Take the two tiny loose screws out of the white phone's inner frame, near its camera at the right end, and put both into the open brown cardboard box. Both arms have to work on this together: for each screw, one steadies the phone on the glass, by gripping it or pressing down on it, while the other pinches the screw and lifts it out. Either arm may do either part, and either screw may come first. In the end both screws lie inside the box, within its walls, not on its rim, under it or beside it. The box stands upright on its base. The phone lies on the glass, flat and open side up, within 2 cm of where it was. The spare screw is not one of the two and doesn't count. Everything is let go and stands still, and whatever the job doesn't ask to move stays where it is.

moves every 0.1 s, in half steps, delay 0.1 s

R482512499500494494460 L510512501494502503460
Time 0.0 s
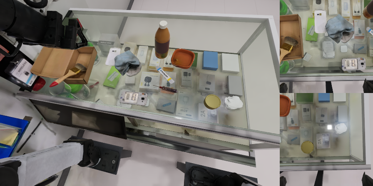C564 R580564291510589544598500478092 L446564323512588547598498479092

R462524496500486489460 L520522503490504504460
R432540492500476480460 L534542503480508506460
R412546486501470470460 L542558503473508510460
R399556482501464465460 L550570501468508513469
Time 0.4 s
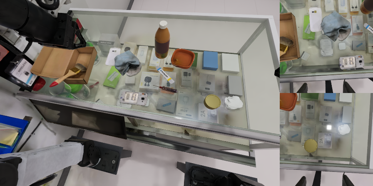C564 R568571292509589545600493494023 L452569323513591539596498473022

R399564482500466460477 L552574501466508514489
R402570482500468458500 L552576498469506514500
R407570487504470456500 L552576495472504514500
R408568491507470456500 L552576493473504513500
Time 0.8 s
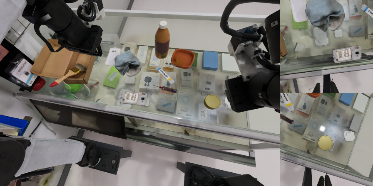C564 R546584289512588546594475524000 L463582323509598520594498466011

R409562495510470456500 L551576494476504513500
R408566502510472456500 L552576493480502511500
R405570508508470458500 L554576491482502510500
R403572513510470459500 L552576487486500509500
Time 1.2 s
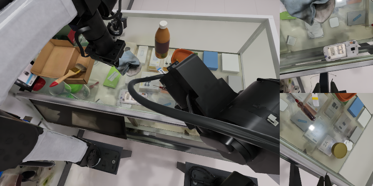C564 R526596288518584551578456545000 L472595321504600506592499461011

R401570518510468462500 L551576485487500507500
R404572526508468463500 L549576478490500507500
R404574532508468463500 L551578477492498506500
R403572545507466465500 L549578473494498506500
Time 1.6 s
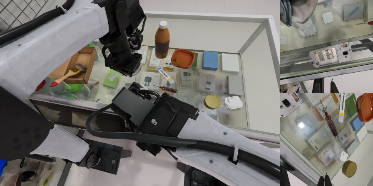C564 R507612290523580555559443558000 L482608317501600500591499459011

R397564556508466469500 L546578470496496504500
R409548561508470474500 L541570470497494503500
R420542559507472476500 L535562473497494503500
R437528550507478482500 L527548479499494504500
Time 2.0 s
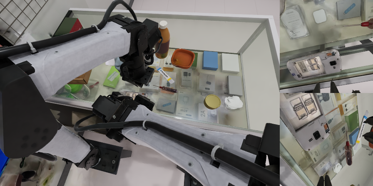C564 R492625299525577559541436565000 L489620313501600499591499458011

R448518541506480486500 L521538484499494504500
R469504526507486490500 L511522491
R480492517506492494500 L503512497
R489488511507496496500 L500508500
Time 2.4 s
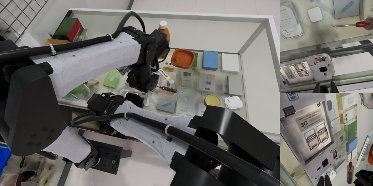C564 R487629302524576561533435568000 L492624311500600498592499460011

R489488511507496499500 L499506501
R492490509506498497500 L499506501
R492492509506498497500 L500506500
R490492507 L499506501
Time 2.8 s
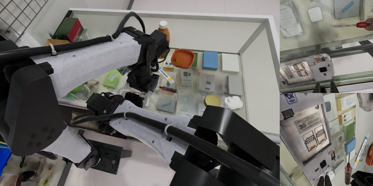C564 R486628303524575562532433567000 L492624311500600498592500461011

R494496503 L499504501
hold
hold
hold
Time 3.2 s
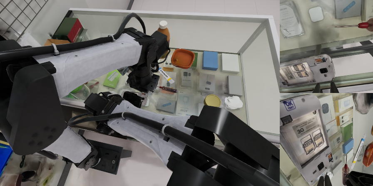C564 R486627304524573563531432566000 L492625311499600498592501461011

hold
R496510496503500506500
R489520492506500511500
R496522490503500508500
R513530484497500497500
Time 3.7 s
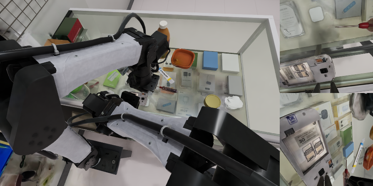C564 R482628304520572566534432565000 L492625311499600498592501461011

R517530489496502496500
R517532489496502496500
R518534487494502494500
R518534487494502494500
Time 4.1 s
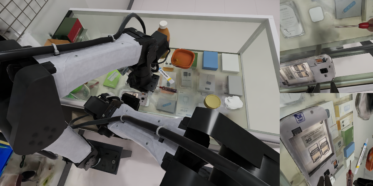C564 R483630304521573565533432565000 L492625311499600498592501461011

R517530489494502494500
R517528489494502494500
R515528490496502496500
R515524490
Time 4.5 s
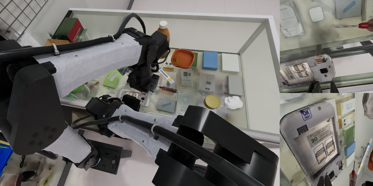C564 R484633303522573564531432566000 L492625311499600498592501461011

R515520490
R514516491
R514516491
R514516491
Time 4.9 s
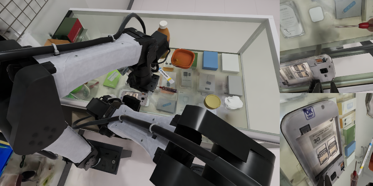C564 R484634303523573564531432566000 L492625311499600498592501461011

R511512491
R511512491
R508512491
R506512491494500500500
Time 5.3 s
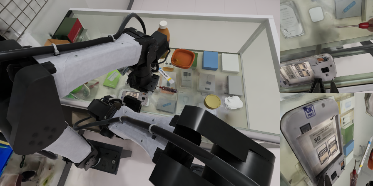C564 R485634303524571566531430565000 L492625311499600498592501461011

R503512491493500501500
R503510491493500501500
R503510491493500501500
R501510493493500501500 L506516497503500497500
R501510493493500501500 L513530496504500496500
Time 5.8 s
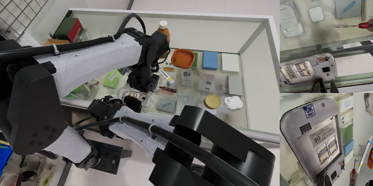C564 R485634303525571566531430564000 L493625312500600500592500461011

R501510493493500501500 L504528487
R501510493493500501500 L501528484497500500500
R501510493493500501500 L503528489
R501510493493500501500 L504532487499500499500
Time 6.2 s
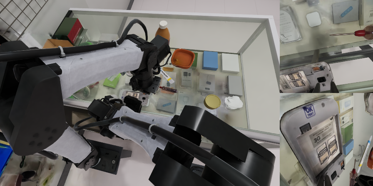C564 R485634303525571566531430564000 L494629312502600502592499460011

R501510493493500501500 L503526486
R500510492493500501500 L498522484
R500510492493500501500 L496520484493498504500
R501510493493500501500 L493522484492498506500
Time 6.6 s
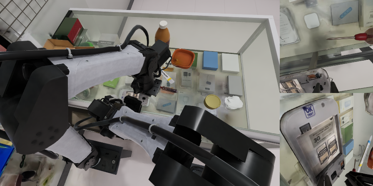C564 R485634303525571566531430564000 L495633311502600502592499460011

R501510493493500501500 L494522486492500506500
R501510493493500501500 L494518486493500504500
R501510493494500500500 L494512489494500503500
R501510493493500501500 L496508490
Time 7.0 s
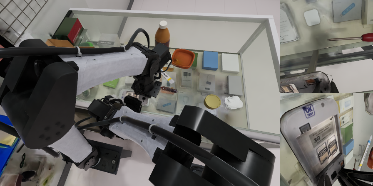C564 R485634303525571566531430564000 L495635310500600500592500460011

R501510493493500501500 L496508490
R501510493494498500500 L496508490
R501510493494498500500 L496508490
R501510493494500500500 L496508490
R501510493492500500500 L496506490
R501510493493500501500 L496506490
R501510493493500501500 L496506490
R501510493493498501500 L494506492
R501510493493498501500 L496506493
R501510493492498500500 L499496496501500499500
R500510492492498500500 L501484499504500496500
R500510492492498500500 L499484493
R500510492492498500500 L499486490
R500510492492498500500 L499492490501500499500
R500510492492498500500 L499498493
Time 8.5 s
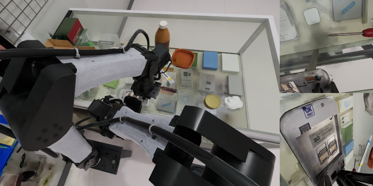C564 R485634303524571566531430564000 L494635309500600500592500460011

R500510492492498500500 L499500496500500500500
R500510492493498501500 L497502494499500501500
R501510493493498501500 L496506493497500503500
R501510493492498500500 L497506494
R501510493493498499500 L499506496
R500510492492498500500 L499506496
R501510493492498500500 L499506496
R501510493492498500500 L499506496
R500510492492498500500 L499506496
R500510492493498499500 L499506496
R500510492492498500500 L499506496
R501510493492498500500 L499506496499500501495
R501510493492498500500 L499506496499500501495
R500510492492498500500 L496506496497498503495
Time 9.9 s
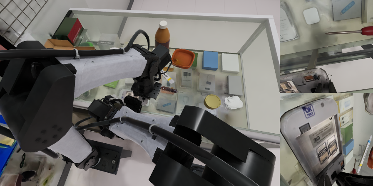C564 R485634303524571566531430564000 L494635309500600500592500460003

R500510492492498500500 L497502497
R500510492492498500500
R499510493493498501500
R497510492493498501500
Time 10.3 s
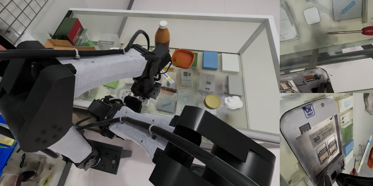C564 R485634303524571566531430564000 L494635309500600500592500460002

R499510493493498501500 L500498500500500500507
R499510493493498501500 L501492501501500499500
R499510493493498501500 L503484503504500496500
R499510490493498499500 L504474504506500494500
R499510490493498499500 L507462507510500490500
R499508493493498501500 L510448510514500486500
R499508493493498501500 L511432514517500483500
R499508493493498501500 L514420517520500480500
R499510493493498501500 L507420513517500483500
R499510493493498501500 L497422509514500486500
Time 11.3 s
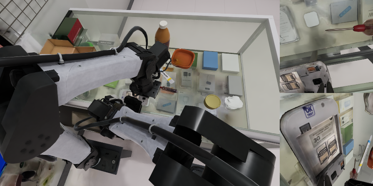C564 R485634303525571566531430564000 L494629309505600505592498460002

R499510493493498501500 L493428507511500489500
R497510492493498501500 L496432510513500490500
R499510490494498500500 L500444514513500490500
R500510492493498501500 L504450521513500490500
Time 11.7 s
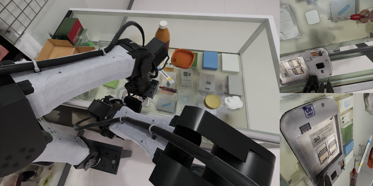C564 R485634303525571566531430564000 L492624307505600505592497460002

R499510493493498501500 L506456523513500490500
R500510492493498499500 L506456523513500490500
R500510492493498499500 L507456524513500490500
R499510493493498501500 L507456524513500490500
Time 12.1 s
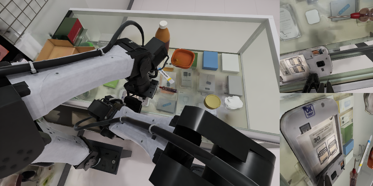C564 R485634303525571566531430564000 L492624307505600505592497460002

R499510493493498501500 L509460520511500491500
R499510493493498501500 L506474514507502493500
R499510493493498501500 L503490506
R500510492493498501500
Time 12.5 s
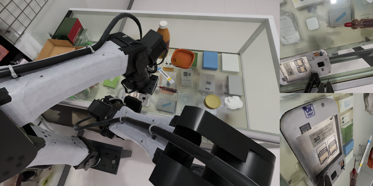C564 R485634303525571566531430564000 L493619309509599510591496460002

R500510492493498499500
R500510492493498499500
R499510493493498501500 L485490516
R499510493493498501500 L468480530
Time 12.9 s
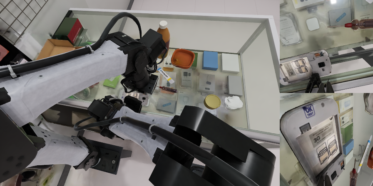C564 R485634303525571566531430564000 L493619310509599510591495460002

R499510493493498501500 L442466553
R499510493493498501500 L427458566
R500510492493498501500 L413458577503502500500
R499510490493498499500 L409464581
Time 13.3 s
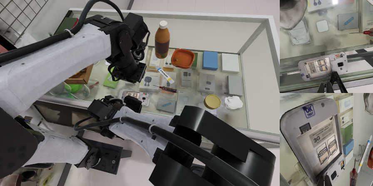C564 R485634303525571566531430564000 L480611321509599511593495464002

R499510490493498499500 L404480583500504503500
R499508493493498501500 L400496584497502503500
R497508494493500501500 L397512581497500503500
R499510493493498501500 L396518583497498503500
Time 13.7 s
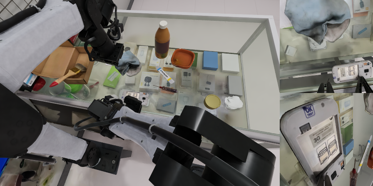C564 R485634303525571566531430564000 L461605336508599515595497469002

R497508494493498501500 L396524580497496503500
R499510493493498501500 L397528581497496503500
R497510492493498501500 L396530580497496503500
R497510492493498501500 L396532580496498501500
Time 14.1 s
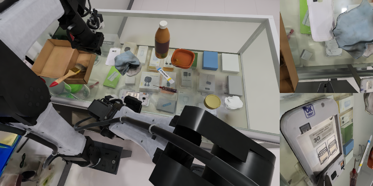C564 R485634303525571566531430564000 L442606351505598517597499476002

R499510493493498501500 L396534580496498501500
R499510493493498501500 L395536581
R499510493493498501500 L407536571496502499500
R499510490493498501500 L418536566
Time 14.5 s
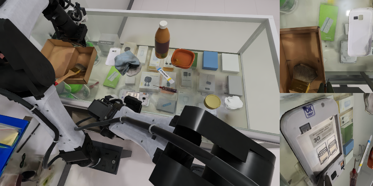C564 R485634303525571566531430564000 L423608365503598518598501480002

R499510490493498499500 L442534550496504499500
R500510492493498499500 L458534543
R497508494493498501500 L480532523496502496500
R499510493493498501500 L494530511496502496500
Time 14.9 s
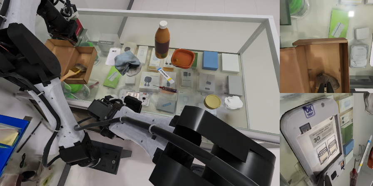C564 R485634303525571566531430564000 L414609372502598518598502479002

R499510493493498501500 L503530503493502496500
R499510493493498501500 L504530501493502496500
R497510492493498501500 L504532501493500496500
R497510492493498501500 L504534501493500496500
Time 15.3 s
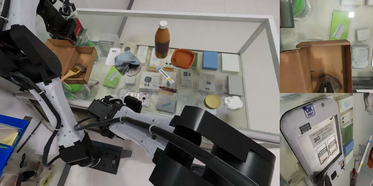C564 R485634303525571566531430564000 L413609372503598518598501478002

R499510493493498501500 L503530500494500497500
R499510493493498501500 L503518500
R500510492493498499500 L503510497
R499510490492498500500 L503508497
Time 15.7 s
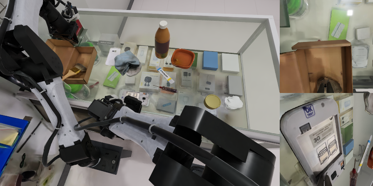C564 R485634303525571566531430564000 L414611372504599516598500478002

R499510493493498501500 L503508497
R497508494493498501500 L501504499
R497510492493498501500
R497510492493498501500
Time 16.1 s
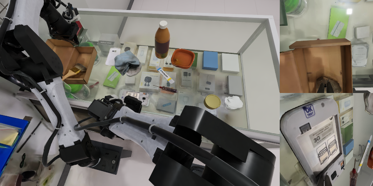C564 R485634303525571566531430564000 L414613371505599515598499478002

R497510492493498501500
R499510493493498501500
R499510493493498501500
R499510493493498501500 L501496501
R500510492493498501500 L500496500
R499510490493498499500 L500496500
R499510490493498499500
R499510493493498501500 L500496500
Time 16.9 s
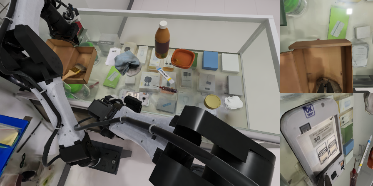C564 R485634303525571566531430564000 L414613372505599515598499478002

R497508494493500501500 L500494500
R499510493493498501500 L500494500
R497508494493498501500 L500494500
R499510493493498501500 L497510497
R497510492493498501500 L494524494
R497510492493498501500 L494540489
R499510493493498501500 L493542487500498500500
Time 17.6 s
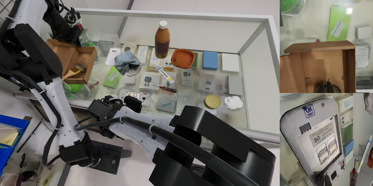C564 R485634303525571566531430564000 L414620372505599514598498478002

R499510493493498501500 L493542490
R497510492493498501500 L491544492
R499510490494498500500 L491536494
R500510492493498501500 L491528494
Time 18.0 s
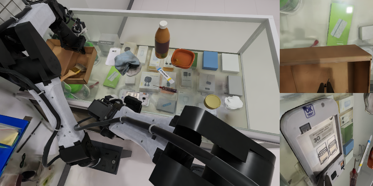C564 R485634303525571566531430564000 L414631370505599513598498478002

R501510493493498501500 L491514497
R500510492493498499500 L493508496
R500510492493498499500 L491498497
R499510493493498501500 L492490500
